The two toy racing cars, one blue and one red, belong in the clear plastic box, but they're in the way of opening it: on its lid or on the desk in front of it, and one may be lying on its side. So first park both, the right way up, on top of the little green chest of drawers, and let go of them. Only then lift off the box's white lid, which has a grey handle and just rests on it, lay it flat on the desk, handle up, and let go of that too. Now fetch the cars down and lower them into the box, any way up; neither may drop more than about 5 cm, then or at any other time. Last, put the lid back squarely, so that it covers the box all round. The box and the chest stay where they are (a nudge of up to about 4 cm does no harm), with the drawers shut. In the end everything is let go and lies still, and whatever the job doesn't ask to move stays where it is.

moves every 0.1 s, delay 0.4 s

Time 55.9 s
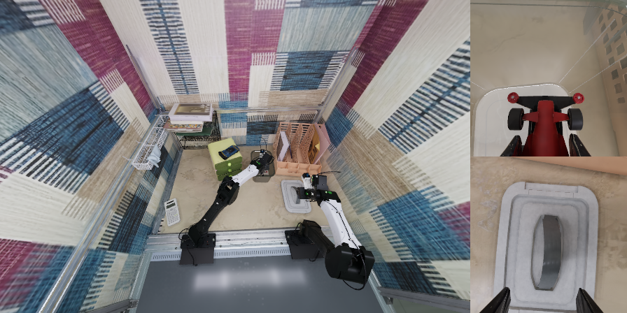C551 R603704341500588548600500500053 L552718406522572566598487482040

L500509503
L500509503
L499509503
L500510503498500500500
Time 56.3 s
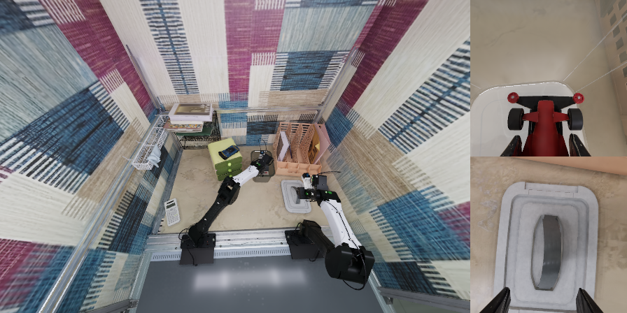C551 R603704341500588548600500500053 L552721407521572566598487483040

L500512503
L499510503
L498507502
L498505502498501500528
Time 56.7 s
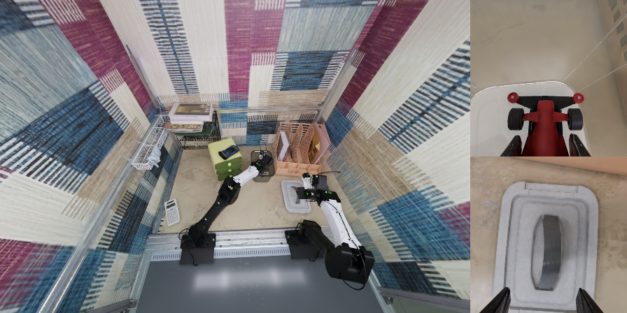C551 R603704341500588548600500500053 L552723407521572566598487483040

L498504502498501500528
L498504502498501500516
L498505501
L499506500
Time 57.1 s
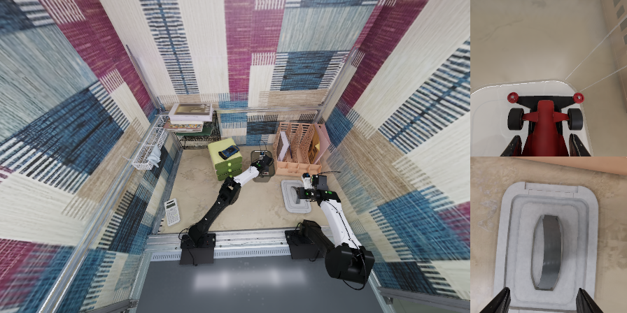C551 R603704341500588548600500500053 L552725407521573566598488483046

L499507498
L499506497
L499504497
L499502498
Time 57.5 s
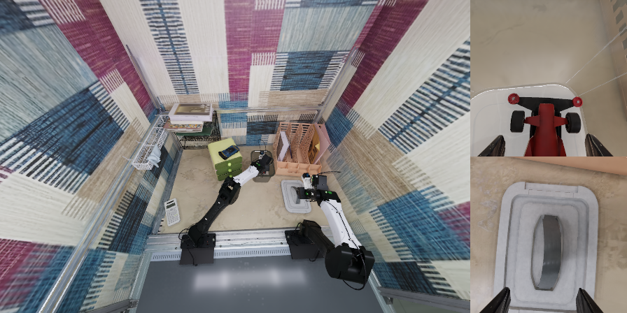C551 R603704341500588548600500500053 L552724408521572566598486483067

L499502498
hold
hold
hold
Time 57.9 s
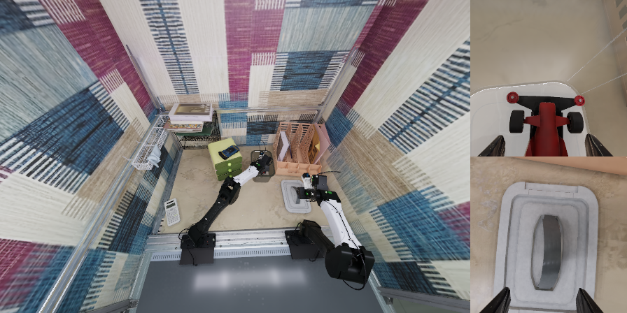C551 R603704341500588548600500500053 L552726408522573565598486483067

L500490499501500500500
L499480498502500499500
L499464497503500497500
L499449496505500496500
L500424496508500493500
L502425499509500493500
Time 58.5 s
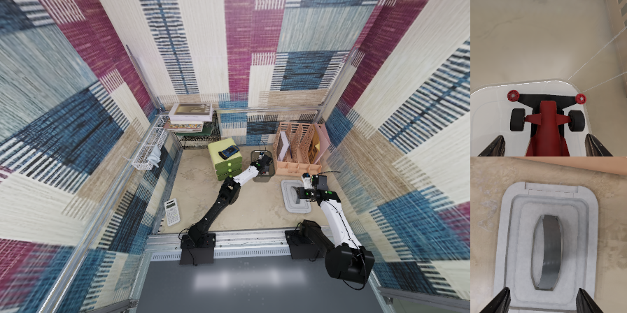C551 R603704341500588548600500500053 L552726408521574564598487483067

L501415499510500492500
L496416496510501493500
L493414493509503494500
L493429493508502495500
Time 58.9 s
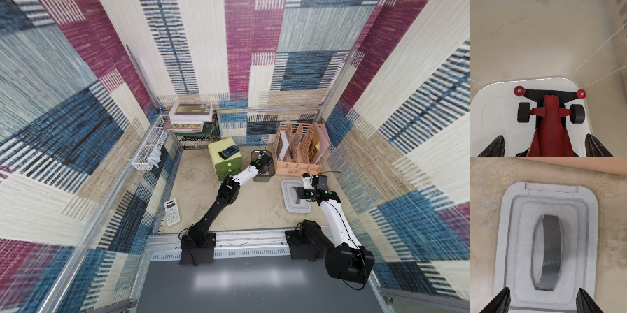C551 R603704341500588548600500500053 L551721407522573564598486483067

L483430490507507497500
L472436485505512501500
L463435480504517503500
L456426483505519502500
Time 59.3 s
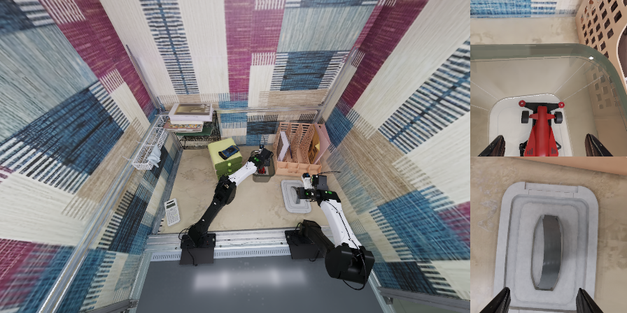C551 R603704341500588548600500500053 L550702406526567569597482481067

L468438487505515501506
L469443484505517502506
L468452479503519504500
L458457475501522506500
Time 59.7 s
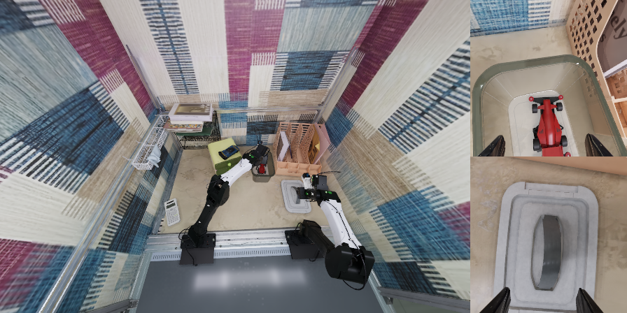C551 R603704341500588548600500500053 L542688402532568567594485470067

L449452475502523506500
L446455479503521505500
L452462480503520504500
L461472480502520504500
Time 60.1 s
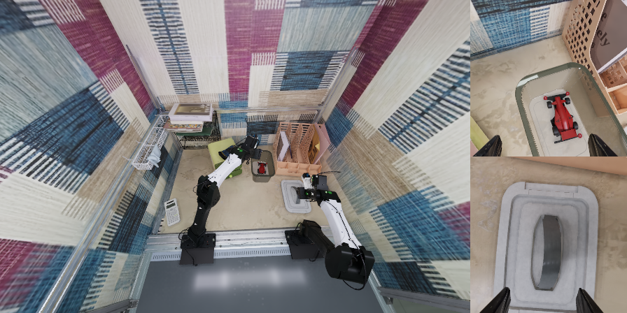C551 R603704341500588548600500500053 L531673400539567563589489457073

L464480481501519503505
L463480484502518502505
L461475486504517501500
L464472487505515500500
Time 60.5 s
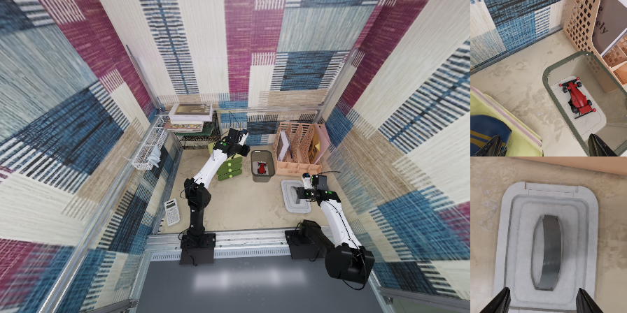C551 R603704341500588548600500500053 L513663398545568557582494443073

L471471487506514499500
L479474486506513499500
L484477487505511499500
L488478488505510498500
